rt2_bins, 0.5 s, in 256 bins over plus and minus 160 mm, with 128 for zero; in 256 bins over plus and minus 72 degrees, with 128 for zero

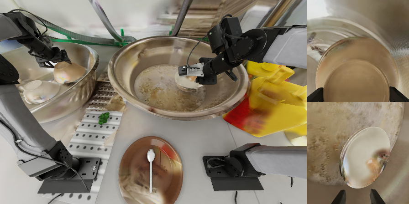R 343 -212 170, 56 6 -83, 83 -1 56, 34. L 503 533 144, 46 19 -87, 42 -91 2, 87. Camera -17 -2 462, 60 -1 -80, -1 -100 1

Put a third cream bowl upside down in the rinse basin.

0 128 128 128 128 128 128 158 128 128 128 128 128 128 129
